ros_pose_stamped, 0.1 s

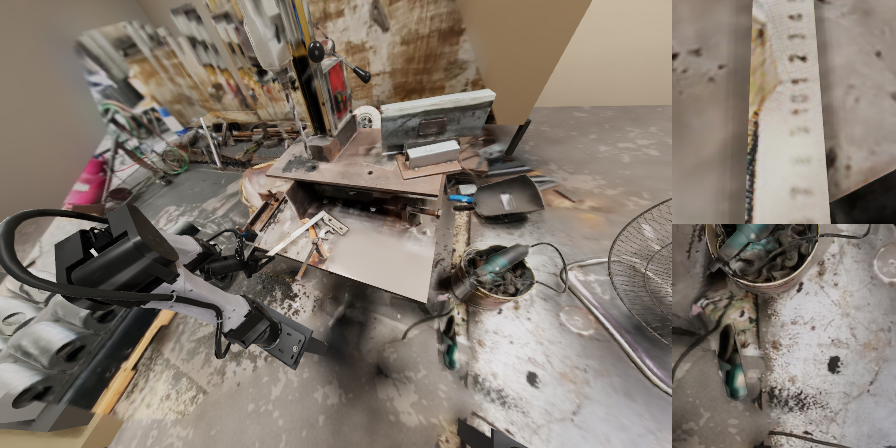R 277 -357 300, 46 -1 -89, 1 -100 1, 92. L 192 456 24, 71 -33 -63, -40 -92 2, 25. Camera 53 3 549, 49 41 -77, 42 -88 -21
right_pose: {position: {x: 0.2767, y: -0.3566, z: 0.3000}, orientation: {x: 0.972, y: 0.006, z: 0.235, w: 0.005}}
right_gripper: {position: 0.0918}
left_pose: {position: {x: 0.1924, y: 0.4558, z: 0.0242}, orientation: {x: 0.884, y: -0.181, z: 0.419, w: 0.099}}
left_gripper: {position: 0.0255}

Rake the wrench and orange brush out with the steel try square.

right_pose: {position: {x: 0.2768, y: -0.3566, z: 0.3001}, orientation: {x: 0.972, y: 0.006, z: 0.236, w: 0.005}}
left_pose: {position: {x: 0.1773, y: 0.4897, z: 0.0181}, orientation: {x: 0.891, y: -0.239, z: 0.374, w: 0.096}}
left_gripper: {position: 0.0198}
